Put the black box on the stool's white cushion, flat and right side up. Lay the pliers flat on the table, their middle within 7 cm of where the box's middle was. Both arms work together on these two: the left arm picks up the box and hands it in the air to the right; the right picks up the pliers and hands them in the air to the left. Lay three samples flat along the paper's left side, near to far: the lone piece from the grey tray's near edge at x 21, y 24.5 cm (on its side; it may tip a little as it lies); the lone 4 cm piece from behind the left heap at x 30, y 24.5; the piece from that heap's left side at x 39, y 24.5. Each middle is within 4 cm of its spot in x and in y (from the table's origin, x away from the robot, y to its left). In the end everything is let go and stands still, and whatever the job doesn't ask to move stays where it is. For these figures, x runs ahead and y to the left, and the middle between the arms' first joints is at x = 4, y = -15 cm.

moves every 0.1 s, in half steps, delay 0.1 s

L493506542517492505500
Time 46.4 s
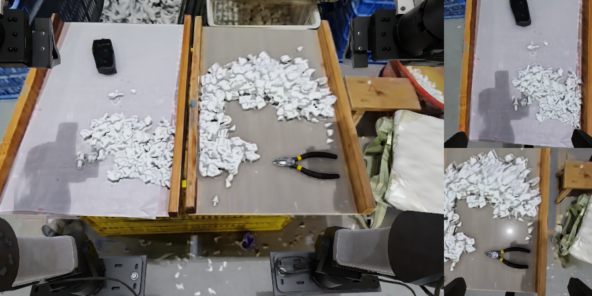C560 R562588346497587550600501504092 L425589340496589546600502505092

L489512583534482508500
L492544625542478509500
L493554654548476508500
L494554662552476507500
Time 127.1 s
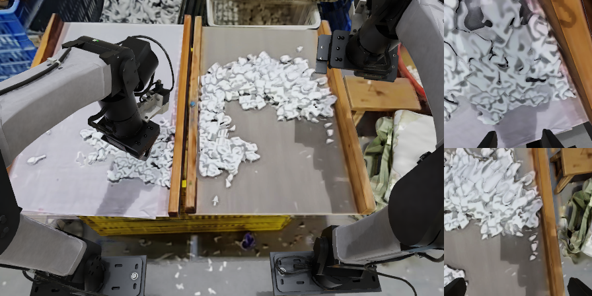C560 R561613361506591542599500486092 L461643327497600498588501452040

L654476454509440492500
L655478460508442490495
L660480463508446490495
L639498471510454488495
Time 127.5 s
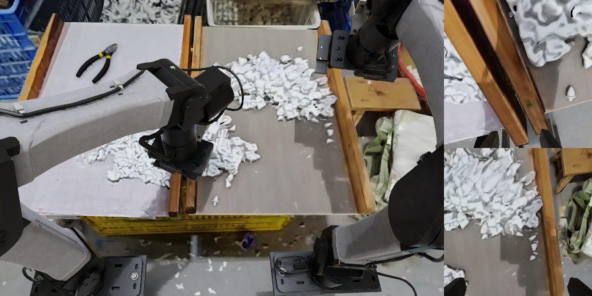C560 R561613361506591542599500486092 L490643315497600498594502467035

L622512480510464486500
L566540492506474491500
L525560502505484495500
L501540506504490497500
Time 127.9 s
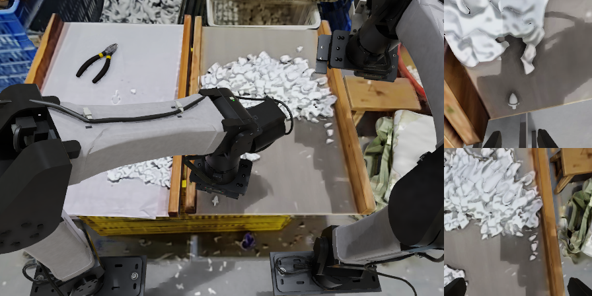C560 R561613361506591542599500486092 L502648309498600499597502475033

L492516503502492502500
L501494508502494498500
L501488508502494498500
L501488508502494498500
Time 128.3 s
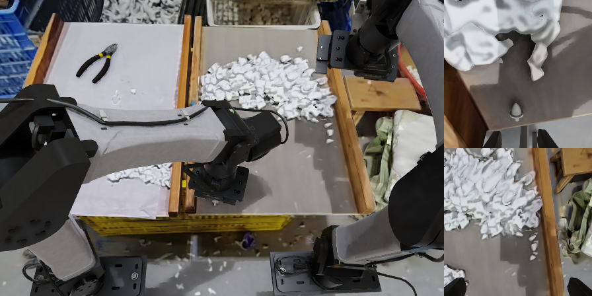C560 R561613361506591542599500486092 L500653308496600498597503476033

L501488508502494498500
L501488508502494498500
L501488508502494498500
L501488508502494498500
L501488508502494498500
L503488506502494498500
L503488506502494498500
L503488506
L503488506
L503488506
L503488506
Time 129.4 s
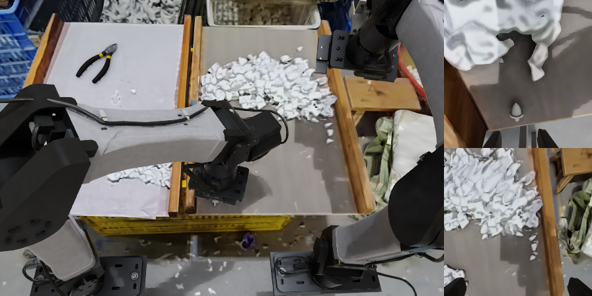C560 R561613361506591542599500486092 L500653308496600498597503476033

L501490504
L498492502
L498494498
L498494498
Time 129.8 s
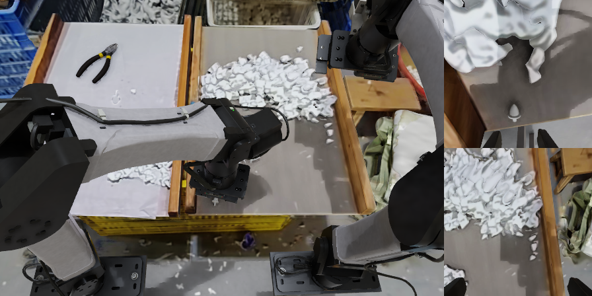C560 R561613361506591542599500486092 L501652309497600499597502478033

L498494498
L498494498
L498494498
L496496499
L496496499
L496496499
L498496498
L495504505503494495500
L492514512509488492500
L492528510507490495500
L493540505506494497500
L501540506506498497500
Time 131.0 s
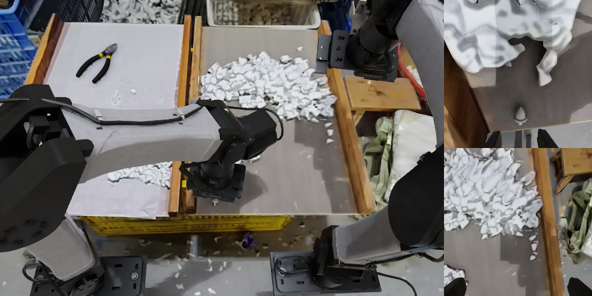C560 R561613361506591542599500486092 L499654309498600499598502482033

L503542508506498497500
L501546506
L498548502502500502500
L494542501
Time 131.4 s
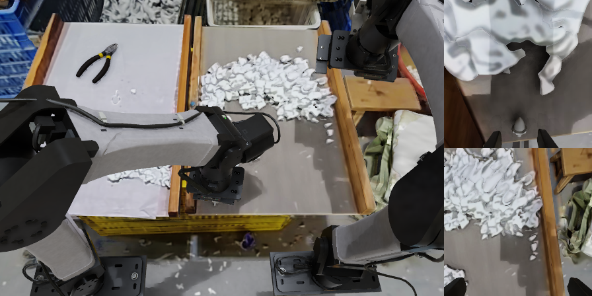C560 R561613361506591542599500486092 L500657310500600500599500483033

L494532501
L493524497498502502500
L494522491496504503500
L494522491496504503500
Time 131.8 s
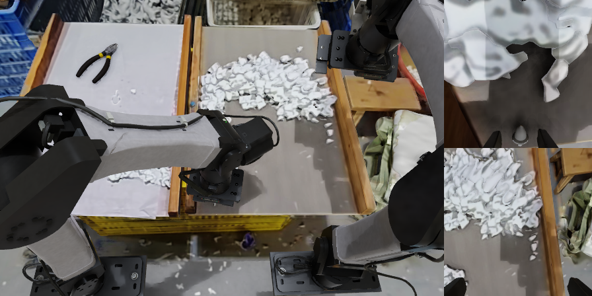C560 R561613361506591542599500486092 L499659309499600499599501483033

L494522491496504503500
L494522491
L494522491
L495520493
L499514496
L502510498
L500510498
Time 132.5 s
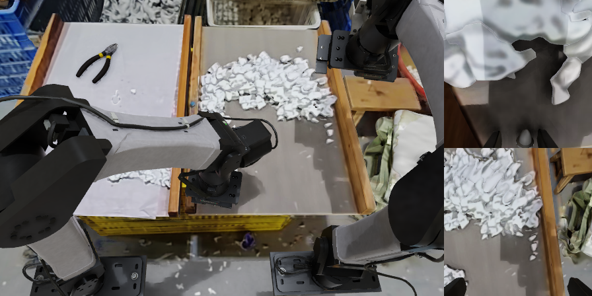C560 R561613361506591542599500486092 L498661309498600499599502483032

L500510498
L500510498
L499510496
L500510498
L500510498
L500510498
L499510496
L500510498
L500510498500504500495
L500510498500504500495
L500510498500504500494
L498510498500504502494
L496510499500504502494
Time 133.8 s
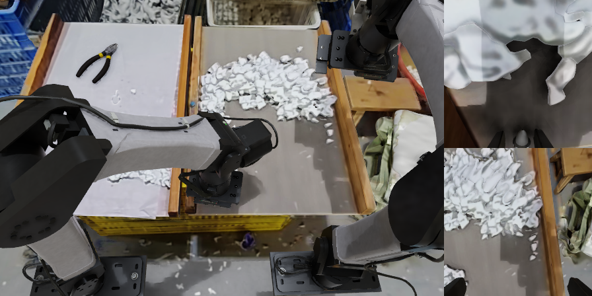C560 R561613361506591542599500486092 L499661309499600498599501483025

L494508499501502504494
L492508499501502504494
L489508498501502506494
L489508498501502506494
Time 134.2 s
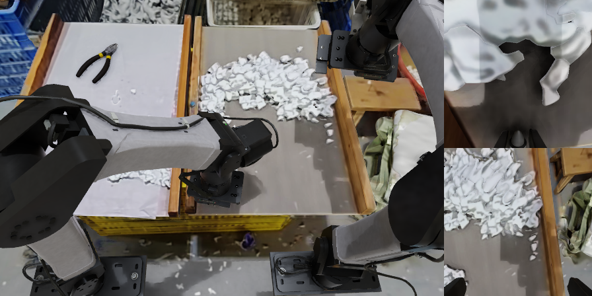C560 R561613361506591542599500486092 L500661309500600498598499482017

L487510498501502506494
L487508498501502506495
L487508498501502506495
L487508498501502506495
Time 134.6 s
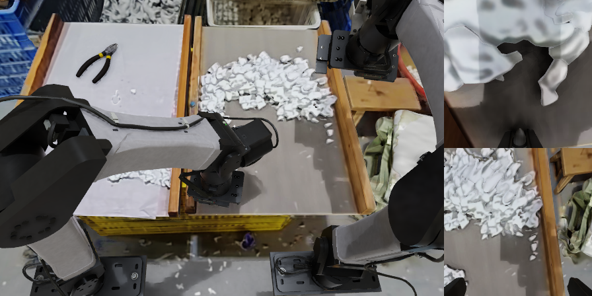C560 R561613361506591542599500486092 L500661309501600498598499482013

L486508499501502506507
L481460495502502510500
L474412492502504512500
L479388496503504508500
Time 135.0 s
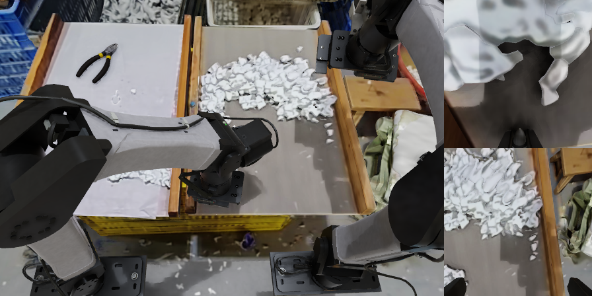C560 R561613361506591542599500486092 L499660308499600497598501482013

L497370505508504499500
L503404506509504494500
L501446504506502497500
L491486497501502504500
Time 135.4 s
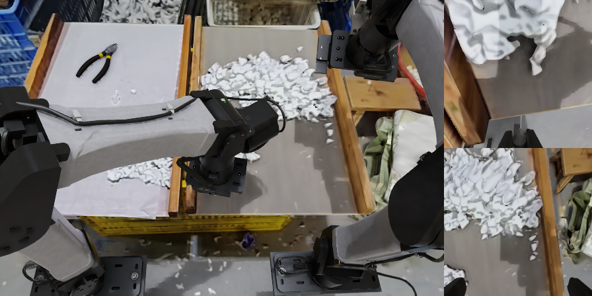C560 R561613361506591542599500486092 L500647309500600499598500482013

L491504496499500504500
L491504496
L491504497
hold
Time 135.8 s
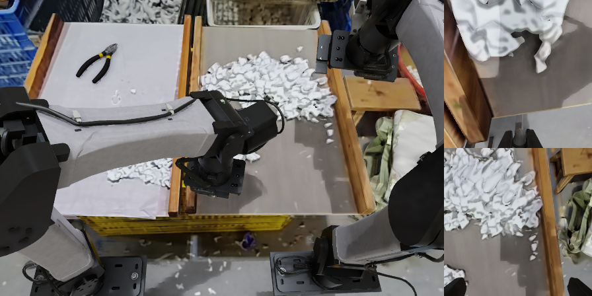C560 R561613361506591542599500486092 L499648309498600499598501482013

L498496500
L500494500
L500494502
L500494502
L500494502
L500494502
L500494502
L500494502
L500494502
L500494502
L451470499501504504500
L402446497499508506500
L351448494499510506500
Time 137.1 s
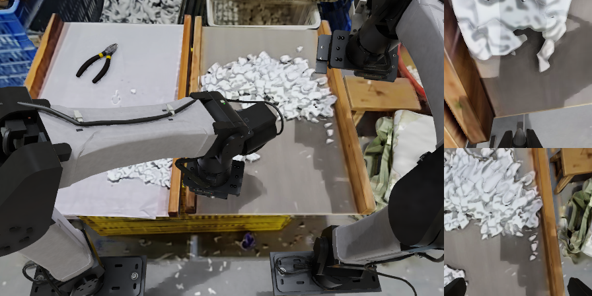C560 R561613361506591542599500486092 L497648309498600498598502481013

L320460492499510504500
L312484483497514507500
L318496482495518507500
L328498484496520503500
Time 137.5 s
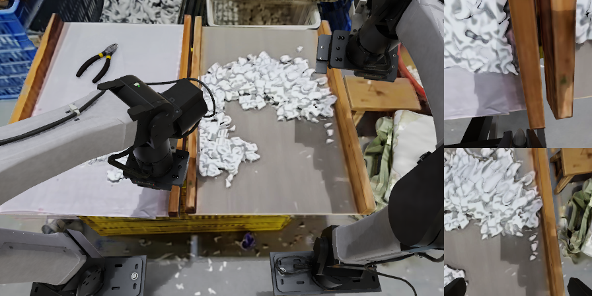C560 R561613361506591542599500486092 L470643310498600498599502484013

L333496485498522500500
L337496489498524500500
L342496490500526500500
L335492509505526503500
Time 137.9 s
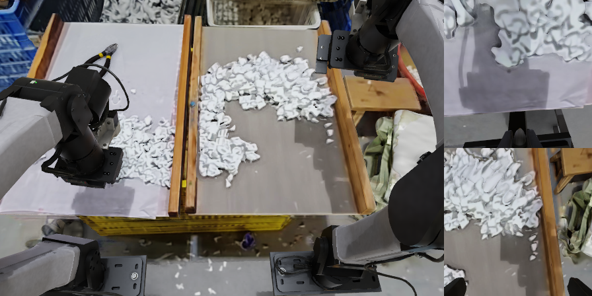C560 R561613361506591542599500486092 L441642311498600498599502488013

L326486527511524506500
L324486536514520508500
L319484545518516509500
L343506542519512513500
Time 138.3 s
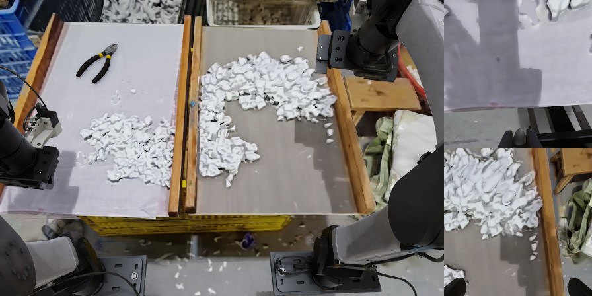C560 R561613361506591542599500486092 L410643311499600497600501492013

L369526538517506513500
L431558525512506508500
L474576515509504504500
L497568509507502503500
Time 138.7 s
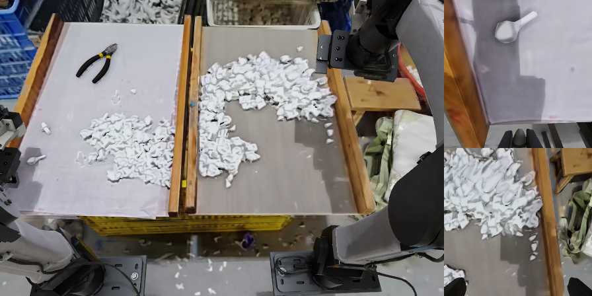C560 R561613361506591542599500486092 L397649312497600498600503492013

L501554504504502501500
L492532514507500503500
L492528514509500503500
L497520509
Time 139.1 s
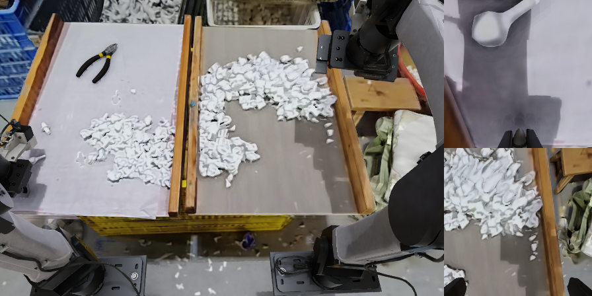C560 R561613361506591542599500486092 L398659311498600497600501491013

L501510506504500499500
L501502508504500499515
L503500506502500500515
L501500506502500500509
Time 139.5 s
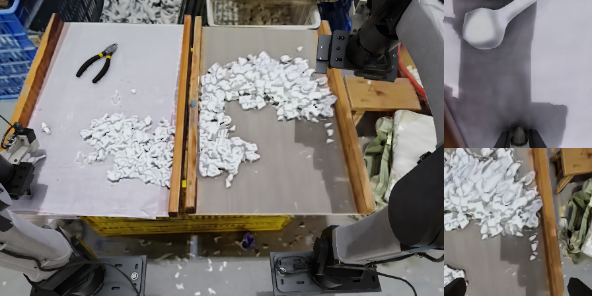C560 R561613361506591542599500486092 L398660311499600497600501491027

L501500504
L501500504
L501500506
L501500506
L501500506
L501500506
L501500506
L501500504
L501500504
L501500504
L501500504
L501500504
L508450501502498498500
L517402495501496494500
L531356517515492491509
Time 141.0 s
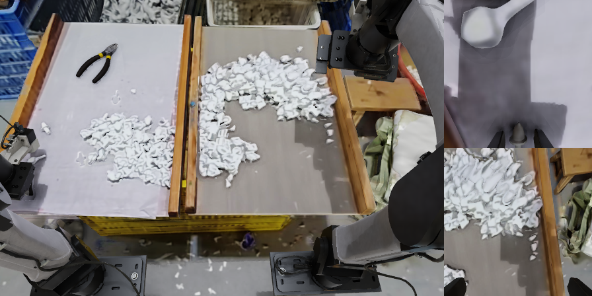C560 R561613361506591542599500486092 L398657310500600496600500492027

L544332539527488491509
L564340562545484488527
L575354576554482484523
L573364580558482485533
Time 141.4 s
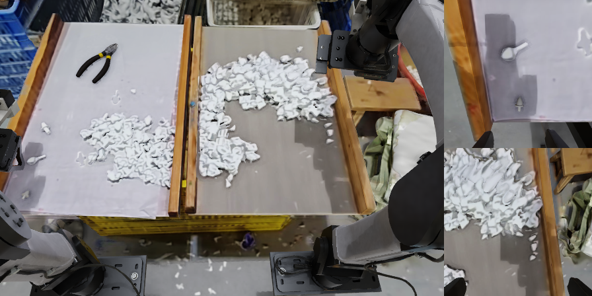C560 R561613361506591542599500486092 L400635319496599513600505495052

L564362584561482489522
L548376577556488494523
L532390567551492499513
L516426544535496500507
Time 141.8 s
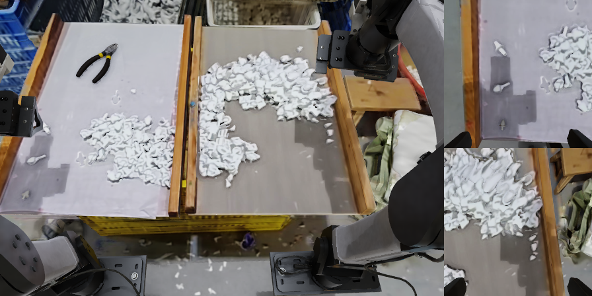C560 R561613361506591542599500486092 L409619330496593537600503501088

L503452530525498502500
L499486508508498499500
L501510496497498496500
L501510496
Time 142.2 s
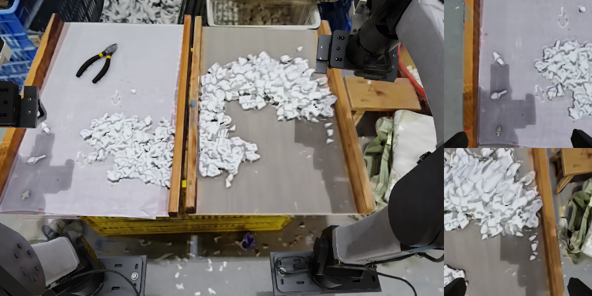C560 R561613361506591542599500486092 L410616332496591541600503503091

L501508496
L501504496
hold
hold
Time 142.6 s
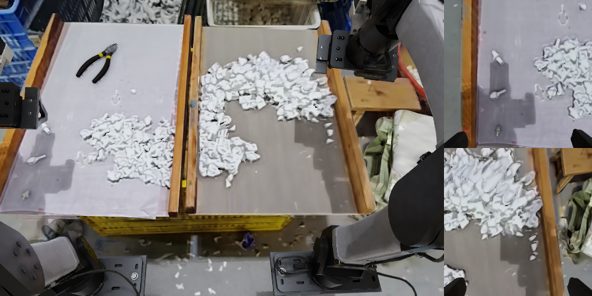C560 R561613361506591542599500486092 L410617332497592539600502503091

hold
hold
hold
hold
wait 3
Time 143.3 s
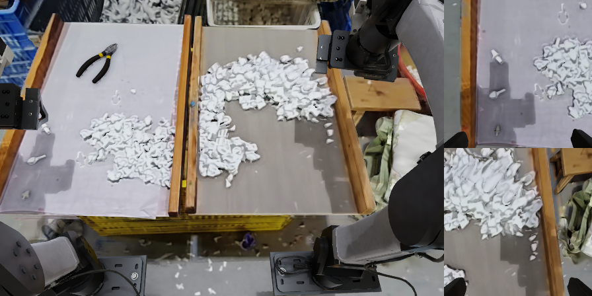C560 R561613361506591542599500486092 L410617332497592539600502503091

hold
hold
hold
hold
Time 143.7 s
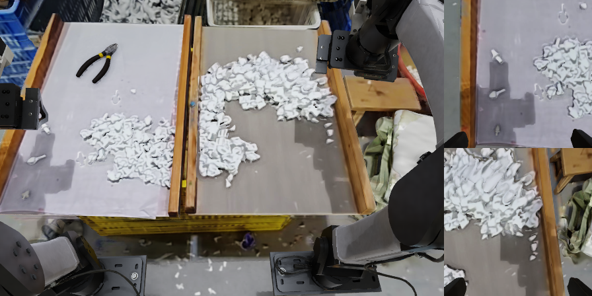C560 R561613361506591542599500486092 L410617332497592539600502503091

hold
hold
hold
hold
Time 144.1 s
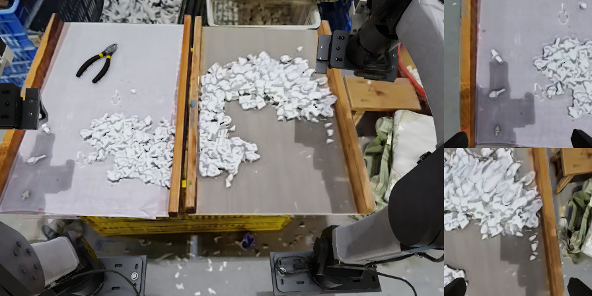C560 R561613361506591542599500486092 L410617332497592539600502503091

done
